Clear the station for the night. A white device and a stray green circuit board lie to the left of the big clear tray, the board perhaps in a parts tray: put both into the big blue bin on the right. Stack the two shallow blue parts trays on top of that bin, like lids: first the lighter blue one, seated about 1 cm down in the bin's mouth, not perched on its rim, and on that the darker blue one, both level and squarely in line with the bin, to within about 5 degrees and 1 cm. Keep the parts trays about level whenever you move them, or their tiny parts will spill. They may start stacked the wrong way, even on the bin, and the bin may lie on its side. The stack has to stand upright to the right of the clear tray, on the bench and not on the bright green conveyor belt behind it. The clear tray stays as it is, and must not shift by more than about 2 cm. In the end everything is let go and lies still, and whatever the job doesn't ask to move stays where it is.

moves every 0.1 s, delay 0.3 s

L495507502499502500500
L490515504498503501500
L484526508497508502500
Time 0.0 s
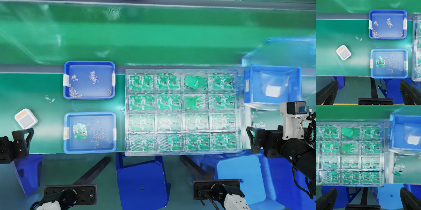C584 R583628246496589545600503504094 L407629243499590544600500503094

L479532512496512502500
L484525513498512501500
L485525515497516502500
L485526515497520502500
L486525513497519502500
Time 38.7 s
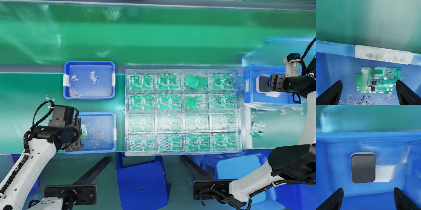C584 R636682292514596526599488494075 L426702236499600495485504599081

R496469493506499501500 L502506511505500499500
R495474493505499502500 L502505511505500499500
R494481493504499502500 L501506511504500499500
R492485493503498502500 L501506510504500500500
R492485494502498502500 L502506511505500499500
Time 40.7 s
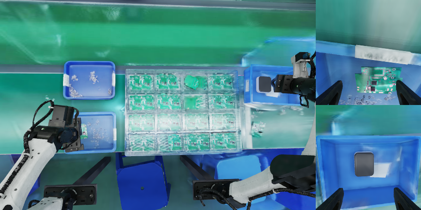C584 R635672291513594532599488495075 L426702236499600495485504599081

R500503499 L502506511504500499500
R500503499 L502505511505500499500
R500503499 L501506511505500499500
R499503499 L501506511504500499500
R499503499 L501506511504500500500
R500502499 L501506511504500499500
R500502500 L501506511505500499500
R500502500 L501506511505500499500
R500502500 L502506511504500499500
L502506511504500499500
R500502501 L500502511504500499500
R500502501 L499498511504500499500
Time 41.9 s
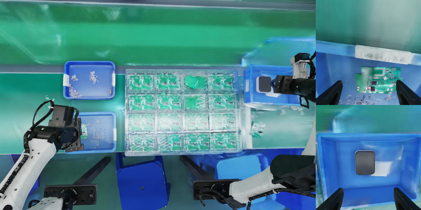C584 R635673290512594531599489495075 L426702236499600495485504599081

R500502501 L499498511504500499500
R500502501 L499498511504500500500
R500502501 L500498511504499500500
R500502501 L500498511504499500500
L500498511504499500500
L500498511504499500500
L500501511505499500500
L500503511505500500500
L501506510505500500500
L501509510506500500500
L501509509506500500500
R500503500 L501509508505500500500
R500503500 L501509508505500500500
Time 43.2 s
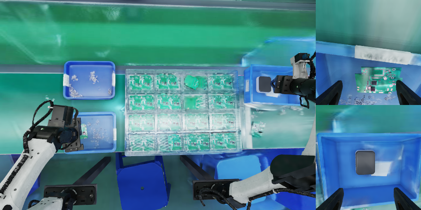C584 R635672290512594531599489495075 L426702236500600495485505599081

R500503500 L501508508504500500500
R500503500 L501508508504500500500
R500503500 L501508508504500500500
R500503500 L501508508504500500500
R500503500 L501508508504500500500
R500503500 L501508508504500500500
R500503500 L501508508504500500500
R500503500 L501508508504500500500
R500503500 L501508508504500500500
R500503500 L501508508504500500500
R500503500 L501508508504500500500
R500503500 L500503510503500500500
R500503500 L499498511
L499498511
L500497513503499500500
L500498513503499500500
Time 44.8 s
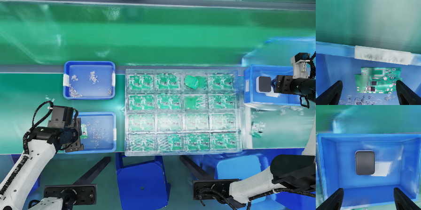C584 R635672290512594531599489495075 L426702236500600496485504599081

L500498512503499500500
L500500509
L500500509
L500502509
L501505508
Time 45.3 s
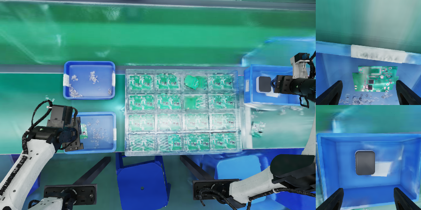C584 R635673290512594531599489495075 L426702237500600497485503599081

L502507508
L502509508
L502510507
L502508505
L502507503
L502507503
L502507503
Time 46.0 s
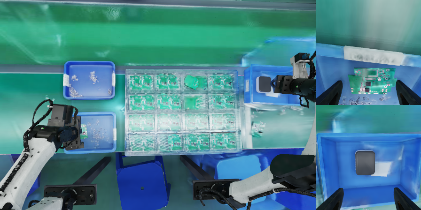C584 R635673290512594531599489495075 L426703238500600498485502599081

L502507503
L502507503
L502507503
L501506503
L500506501
L500506501
L500506501
L500506501
L500506501
L500506501
L500506501
L500506501
L500506501
L500507501
L500508501
L500508501
L500507501
L500507501
L500507501
L500507501500500500460
L500507501500500500460
L501507498499500500460
L501507497498500500460
L500507497498500500460
L500507497498500500460
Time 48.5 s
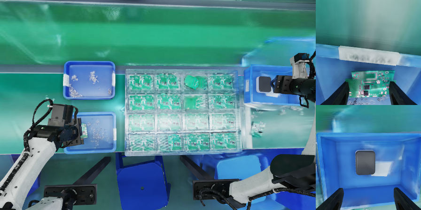C584 R635673290512594531599489495075 L426703239500600500484500599059

L500507497
L501507497
L501507497
L500507497
L500507497
L500507497
L501507497
L501507497
L500507497
L500507497
L500507497
L501507497
L500507497
L500507497
L500507497
L501507497
L501507497
L500507497
L500507497
L500507497
L501507497
L501507497
L500507497
L500507497
L500507497
L501507497
L501507497
L500507497
L500507497
L500507497
R491499498501499501519 L502501498
R482499496502497502519 L503495498499501500490
R469495493504494504510 L506485499502503498490
R460480494509491504500 L508476501504505496490
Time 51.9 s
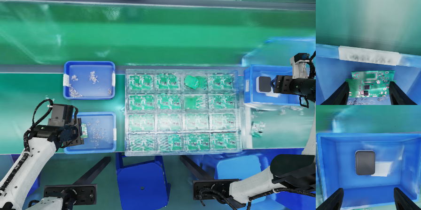C584 R635673290512594531599489495075 L426703239500600500484500599059

R467466501513491502500 L509475501504505495490
R462461505516488503500 L513468502508509492490
R458467505517485505500 L516464501509512490490
R460475501514486506500 L516466499508512490490
R456476500515484507500 L518470497509514489490
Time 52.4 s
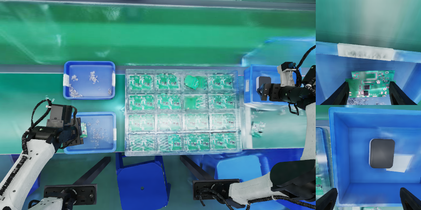C584 R626679284502595530600497500093 L426701240501600503486497599059

R453474501517483508500 L520473496510515488490
R458473501516484507500 L519477495509514489490
R455471502517483508500 L522477499511515488490
R453471502518482509500 L525477503513516487490
R456475500515484508500 L523479504513515488490
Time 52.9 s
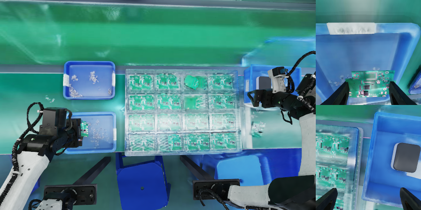C584 R612677281487591539599508514093 L431693242512598514497486599059

R453474499516483508500 L526478507515516487490
R451473499517482509500 L528476509517517486490
R456475498515484508500 L526478508516515487490
R454473497516483509500 L529476509518516486490
R452474496517482510500 L531474510519517485490
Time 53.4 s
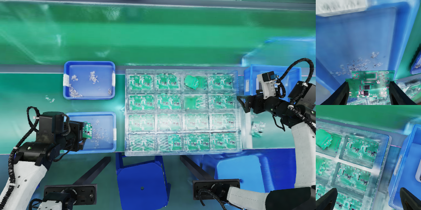C584 R598675278469583546593517532093 L436690241525595520508477597059

R456475495516484509500 L529475510518516487490
R453474495516483509500 L530473511519517486490
R451473495517482510500 L532472511521517485490
R456475495516484509500 L529473509519516486490
R454475494516484510500 L531471510520517486490
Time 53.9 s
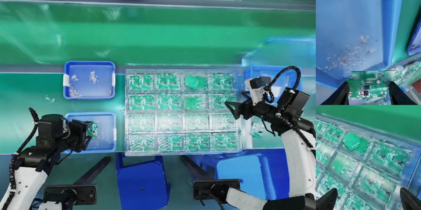C584 R584674275452573548584524549093 L443687242539588528516464592059

R452474493517483511500 L533469512522518485490
R457474494516484510500 L530471510521516486490
R455474493517483511500 L531470509521517485490
R453473492517483512500 L532468510522518485490
R457475491516484510500 L529468509521517486490
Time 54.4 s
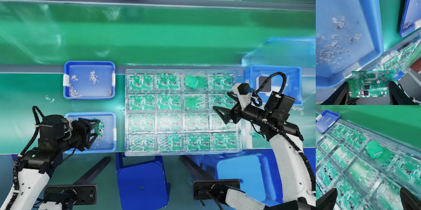C584 R569672272435561546571527564093 L450685244554578533523449583059

R455473491516483511500 L531469509521517485490
R454472490517483512500 L532471508521518485490
R459474490516485511500 L529473506519517486490
R457474489516484512500 L530472506520518485490
R456473490516484513500 L531470506522518484490
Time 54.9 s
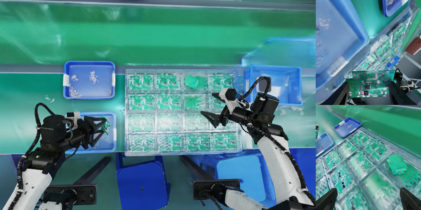C584 R554671269421547540556526579093 L458680247567565536525434571059

R461473491514486512500 L528472505521517486490
R458475489514484513500 L529470505522518485490
R456475489514484514500 L530468506523518485490
R461478490512485512500 L528469504521517486490
R459481489512484513500 L529468502522518485490
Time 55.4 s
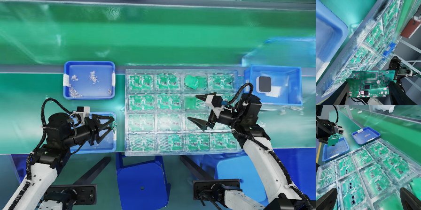C584 R539669265410532531538521590093 L465678249580551533525422558059

R458482489512483513500 L530467502524519484490
R465485489510486511500 L526469501521517486490
R464483489511485511500 L527467501522518484490
R465481489512486511500 L529464502524519482490
R463483488511486510500 L532462503525521481490
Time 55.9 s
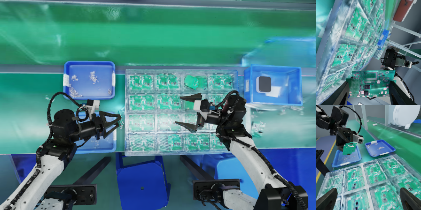C584 R524666261403517517520514597093 L473675251589535528522412542059

R464484486509488509500 L534459502527522480490
R471483489508492507500 L533452504527520481490
R476484491506495505500 L530452504526517483490
R482486494505497504500 L523456501523514487490
R486490497503499502500 L519461499519511490490
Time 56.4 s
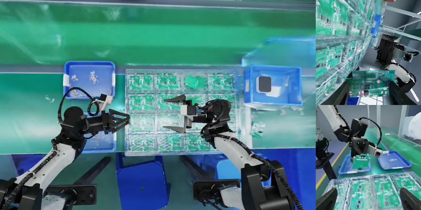C584 R511664257400505503503506600093 L483674253597518516513404526059

R488493499 L516467499515509492490
R489494500 L515472499513507493490
R490494501 L515476499511507494490
R491494503 L512477499510506495490
R493494504 L512477500510505496490
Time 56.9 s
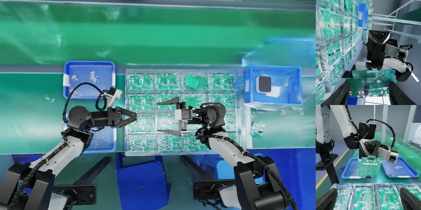C584 R506662254400502498498502600093 L490667255600506508505401511059

R494494504 L512477500510505496490
R494494504 L512478500509504497490
R494494504 L509480500509504497490
R494494504 L507482501508503497490
R494494503 L506483501508503497490
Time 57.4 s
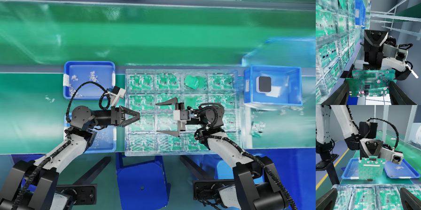C584 R505662253400502497497502600093 L493665255600503505503400509059

R495494503 L506483501508503497490
R497494503 L505483501508502497490
R499494504 L505483501507502497490
R499494503 L505483501507503497490
R499494503 L505483501508503497490
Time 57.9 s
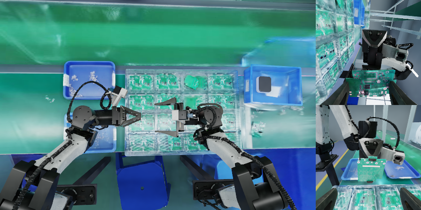C584 R504662253400502498498502600093 L493664255600503505503400508059

R499494502 L505483501508503497490
R499494502 L505483501508503497490
R499494502 L505483501508503497490
R499494502 L505483501508503497490
R499494502 L505483501508502497490
R499495502 L505485499507502498490
R499496501 L503489498505502498490
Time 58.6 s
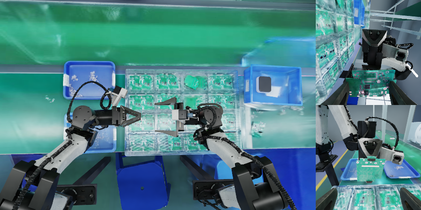C584 R504662254400502499499503600093 L493664255600503505503400508059

R499497500 L502491498505502499490
R499497500 L502491498505502499490
R499497500 L502491498505502499490
R500497500 L502491498504502499490
R500497500 L502491498504502499490
R500498500 L502491498504502499490
R500498500 L502492498504502499490
R500498500 L502492498504502499490
R500498500 L501493497504502499490
R500498500 L501493497504502499490
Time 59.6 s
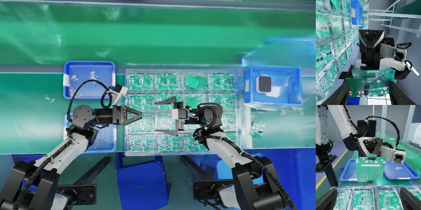C584 R504661254400501499499502600093 L494662256600502504502400505059

R500498500 L501494497504501499490
R500498500 L501494497504501499490
R500498500 L501494497504501499490
L501494497504501499490
R500498500 L501494498504501499490
L501494498503501499490
L500494498503501499490
L500494499503501499490
L500494499503501499490
L500494499503501499490
R496498500 L500496499
R492498500 L500497499502500500490
R486498501 L500498500
R483499502 L500498500
R482501503 L500498500
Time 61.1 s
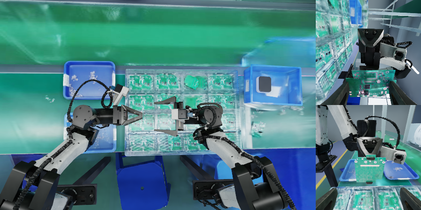C584 R503661254400501499499501600093 L495661255600501503501400504059

R484504503 L500498500
R486508504496501499500 L500498500
R491511504495502499500 L500498500
R492513504495502498500 L500498500
R493515504494501498500 L500498500
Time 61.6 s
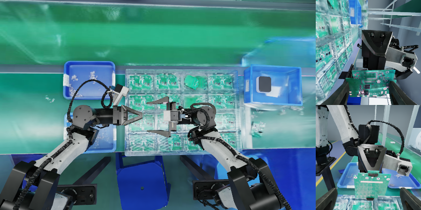C584 R496657254400500497497497600093 L495661255600501503501400503059

R491515504495501498500
R493516504495501498500 L500498500
R494517503494501498500
R494518503494501497500
R495517504495501497500
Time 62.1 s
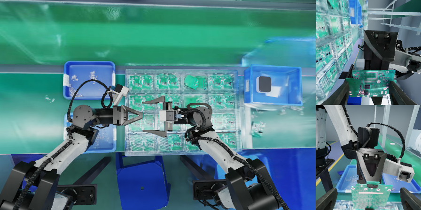C584 R493656254400499498498496600093 L495661255600502503501400502059

R496516504495501498500
R498518504495501497500
R499519503494501497500
R499518502495500497500
R499518502495500497500
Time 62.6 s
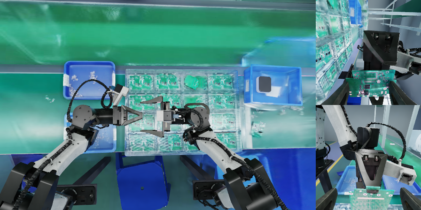C584 R491656254400499498498496600093 L495661255600502503502400503059

R499518502495500497500
R499518502495500497500
R499518502495500497500
R499518502495500497500
R500516502495500497500
R500511501496500498500
R500505500
R500503500
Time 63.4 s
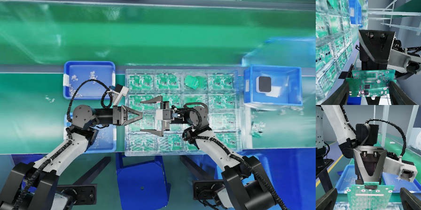C584 R491658255400500498498499600093 L495661255600502503502400503059

R500503500
R500503500
R500503500
R500503500
R500503500
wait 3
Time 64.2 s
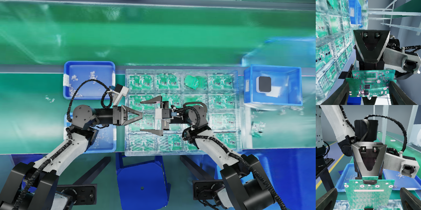C584 R491660255400501498498501600093 L495661255600502503502400503059

R500500500500500500460
R500500500500500500460
R500500500500500500460
R500500500500500500460
R500500500500500500460
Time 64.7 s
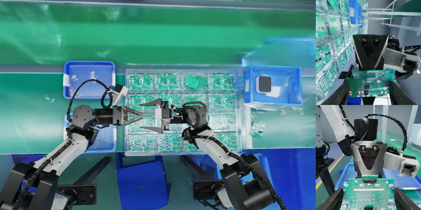C584 R491660255400501498498502600065 L495661255600502503502400503059

R501500500500500500462
R500500500500500500462
R500500500500500500462
hold
hold
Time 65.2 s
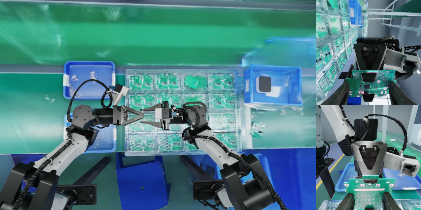C584 R491660255400501498498502600039 L495661255600502503502400503059

hold
hold
L500500499500501499529
L500500499500501499529
L500500499500501500526
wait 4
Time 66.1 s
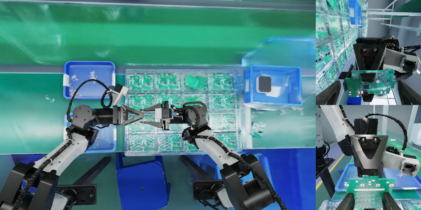C584 R491660255400501498498502600039 L495661256600501503501400502087

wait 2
L495501499
L490501500
R510500501500501500490 L478503500499500502500
R519500501500502499490 L468505499499499503500
R533501503498505497490 L458509499499498508460
R544501502496508495490 L454516495498499512460
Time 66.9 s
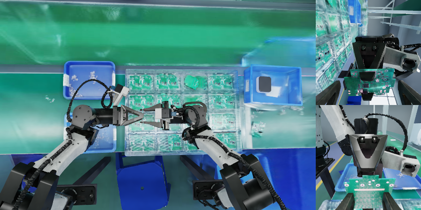C584 R491660255400501498498502600039 L495661255600501502501400502087

R540496500497506495490 L464520491496501512467
R540492498497506494490 L466524489494502514488
R540496497495507493490 L467528488493502517494
R543501496493508492490 L465527486492501517500
R545504498492510491490 L461526483493501520500
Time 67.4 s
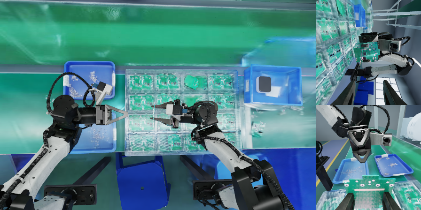C584 R501662258400506508508506599039 L481659256599509505509400497042

R545506498491510491490 L458527481493501522500
R542507497490510491490 L461528479492501521500
R544506499490511491490 L461531477491501522500
R545505501491512490490 L462534477489501522500
R542500502493511491490 L464531480489501520500
